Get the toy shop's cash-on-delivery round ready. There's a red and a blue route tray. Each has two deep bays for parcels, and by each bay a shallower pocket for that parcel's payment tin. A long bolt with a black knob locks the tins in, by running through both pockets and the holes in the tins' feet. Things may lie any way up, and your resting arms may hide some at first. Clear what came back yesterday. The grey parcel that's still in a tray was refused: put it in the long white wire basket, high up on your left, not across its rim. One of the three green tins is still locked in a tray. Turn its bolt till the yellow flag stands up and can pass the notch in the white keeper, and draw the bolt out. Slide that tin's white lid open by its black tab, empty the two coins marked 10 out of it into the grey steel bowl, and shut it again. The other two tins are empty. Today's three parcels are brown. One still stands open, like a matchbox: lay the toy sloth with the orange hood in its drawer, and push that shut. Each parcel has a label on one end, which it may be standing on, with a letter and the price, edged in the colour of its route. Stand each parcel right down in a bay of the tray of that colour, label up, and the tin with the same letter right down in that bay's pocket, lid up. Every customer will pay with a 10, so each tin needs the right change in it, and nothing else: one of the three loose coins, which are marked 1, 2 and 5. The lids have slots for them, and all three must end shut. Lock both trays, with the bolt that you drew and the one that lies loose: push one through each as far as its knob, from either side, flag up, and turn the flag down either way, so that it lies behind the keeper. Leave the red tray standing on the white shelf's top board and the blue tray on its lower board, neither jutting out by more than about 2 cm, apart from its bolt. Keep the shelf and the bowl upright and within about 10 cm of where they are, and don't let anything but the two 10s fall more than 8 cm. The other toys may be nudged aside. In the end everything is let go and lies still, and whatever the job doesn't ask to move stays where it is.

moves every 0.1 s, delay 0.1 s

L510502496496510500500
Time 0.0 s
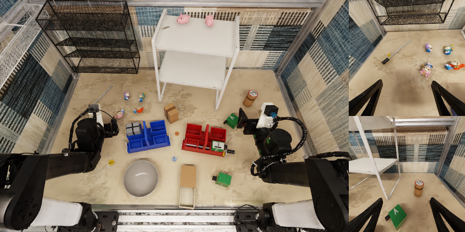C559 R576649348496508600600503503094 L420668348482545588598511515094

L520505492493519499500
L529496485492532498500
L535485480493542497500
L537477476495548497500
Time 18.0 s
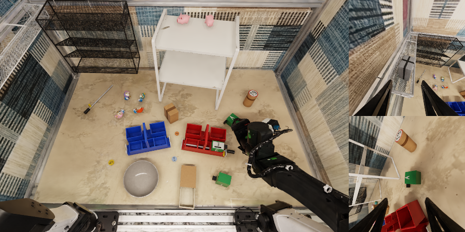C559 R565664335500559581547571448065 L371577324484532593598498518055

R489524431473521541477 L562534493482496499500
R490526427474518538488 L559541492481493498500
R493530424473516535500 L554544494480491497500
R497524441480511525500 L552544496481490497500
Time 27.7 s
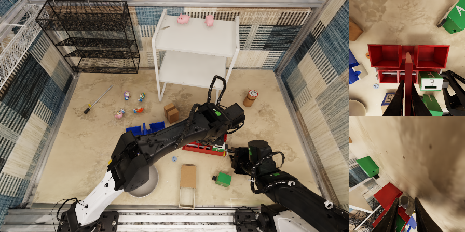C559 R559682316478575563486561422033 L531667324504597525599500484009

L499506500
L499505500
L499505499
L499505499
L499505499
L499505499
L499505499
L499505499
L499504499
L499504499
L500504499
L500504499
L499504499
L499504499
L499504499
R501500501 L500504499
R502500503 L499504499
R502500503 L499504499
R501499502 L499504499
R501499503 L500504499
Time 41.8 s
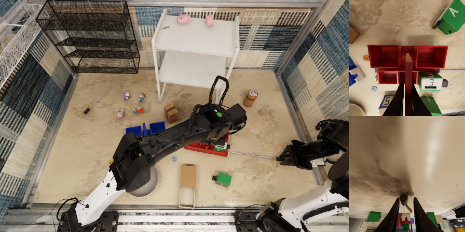C559 R610683307468595503484497401029 L533667325506596526598499481009

R512465500501500499500 L500501500500500499519
R512470500502499498500 L500501500500500499519
R507483499 L500500501500500499515
R505493500 L507487505502500495500
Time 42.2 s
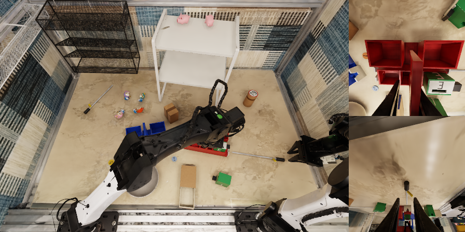C559 R613674308470595506482500402029 L531672323500597523598504481026

R503498500501496500500 L506474504503500494500
R502499501502493499500 L503469501503500496500
R497499503506483498500 L500461496502500497500
R491497504509474498500 L498453493502500497500
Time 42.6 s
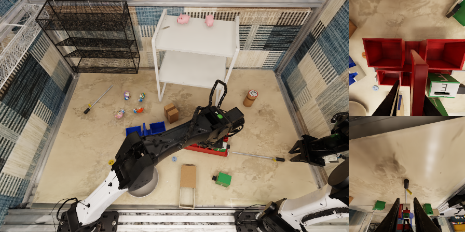C559 R613673308470595505487501401029 L530671323500598522598504481026

R483496505513463497500 L500452493503500496500
R475496506516455497500 L501454493503500496500
R471496506517450497500 L503461495504500495500
R471496508518449497500 L506468497504500495500
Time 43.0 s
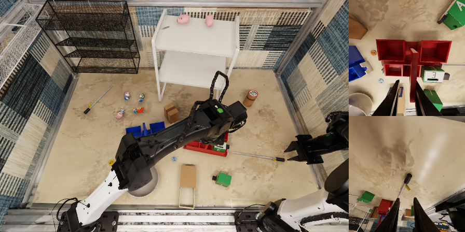C559 R607671308471596505525513404029 L530661323502597523598502482026

R471496509519449497500 L500473496504500495500
R471496509519449498500 L497469497504501495500
R471496510519449498500 L481461494504501495500
R471496510519449499500 L466447492504501495500
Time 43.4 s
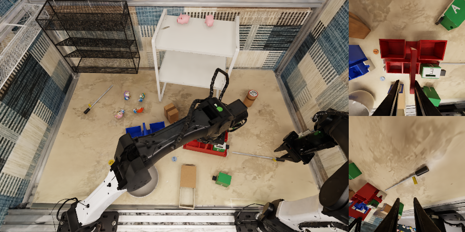C559 R598669309472596505568524431029 L529660322502598522598502482026

R470496510519449499500 L453439488505501494500
R470496510519449499500 L448435489506501493500
R469496510519450499500 L458448493506500493500
R469496511519450499500 L472463495505500494500
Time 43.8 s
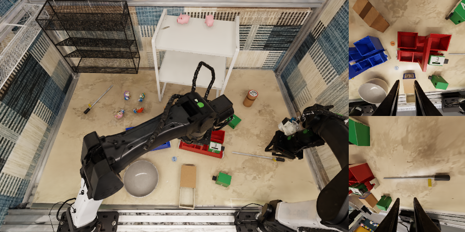C559 R589667311472596506593529476029 L512646316502597522598502482026

R469496510519449500500 L488480497504501496500
R469496511519449500500 L496489499503502497500
R469496510519449500500 L501489501503502496500
R468495510519449500500 L502486502504501495500
